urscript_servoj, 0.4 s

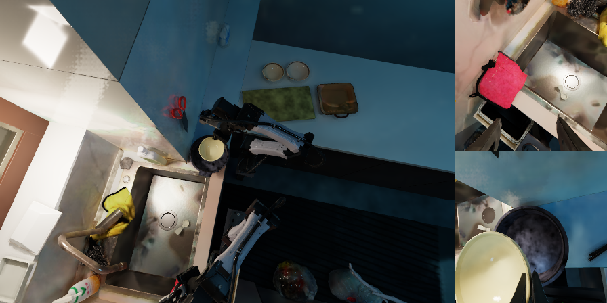R joints -14 45 58 -76 -18 3, 172 -185 205, 50 21 -84, -11 -95 -30, 5. L joints 61 58 73 -73 15 21, 147 380 259, 47 33 -82, 59 -81 1, 57. Camera 55 106 1088, 6 -26 -96, -98 -21 0
servoj([-0.2388, 0.7856, 1.0064, -1.3212, -0.3170, 0.0474]) # right
rq_move(241) # right
servoj([1.0582, 1.0198, 1.2803, -1.2759, 0.2539, 0.3591]) # left
rq_move(97) # left

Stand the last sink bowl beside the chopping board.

servoj([-0.5372, 0.8226, 0.9492, -1.2310, -0.3268, 0.0204]) # right
rq_move(255) # right
rq_move(94) # left
